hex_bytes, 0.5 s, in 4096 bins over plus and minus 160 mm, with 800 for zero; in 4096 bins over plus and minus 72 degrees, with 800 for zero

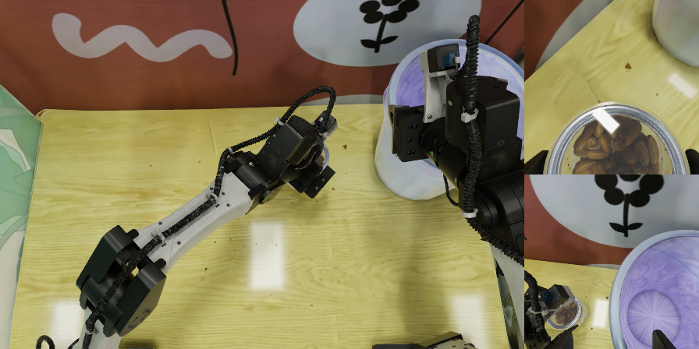R 218 602 304, -12 64 76, 99 -1 16, 56. L 93 864 331, 45 77 45, 71 0 -71, 94. Camera 981, 0 95 32, 100 0 0

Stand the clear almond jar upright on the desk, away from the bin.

8008008008008008006918027FA8008008008007F9
